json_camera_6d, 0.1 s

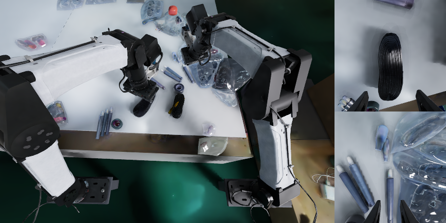R 100 -232 632, -13 4 99, 94 -32 14, 30. L -95 -61 556, 0 39 92, 88 43 -18, 69. Camera 554, -1 -42 -91
{"right": {"position": [0.100, -0.232, 0.632], "rotation": [-0.324, -0.946, -0.004, 0.936, -0.322, 0.141], "gripper": 0.030}, "left": {"position": [-0.095, -0.061, 0.556], "rotation": [0.469, -0.812, 0.348, 0.883, 0.431, -0.184], "gripper": 0.069}}

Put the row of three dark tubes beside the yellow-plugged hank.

{"right": {"position": [0.096, -0.229, 0.636], "rotation": [-0.337, -0.942, 0.008, 0.932, -0.332, 0.143], "gripper": 0.029}, "left": {"position": [-0.095, -0.059, 0.556], "rotation": [0.473, -0.808, 0.352, 0.881, 0.427, -0.206], "gripper": 0.070}}
